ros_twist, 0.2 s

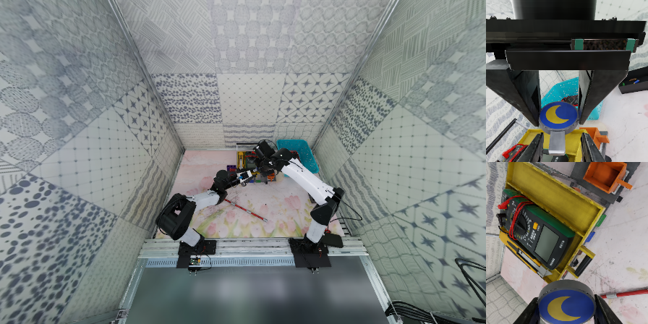R 348 -45 266, 48 15 -86, -76 -41 -50, 45. L 327 -6 258, 41 -91 7, -77 -39 -50, 35. Camera -113 57 887, 63 -1 -77, -1 -100 0

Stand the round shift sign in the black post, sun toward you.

right_twist: {linear: {x: 0.000, y: 0.000, z: 0.000}, angular: {x: 0.00, y: 0.00, z: 0.00}}
right_gripper: {position: 0.034}
left_twist: {linear: {x: 0.004, y: -0.013, z: 0.002}, angular: {x: 0.00, y: 0.00, z: 0.00}}
left_gripper: {position: 0.034}
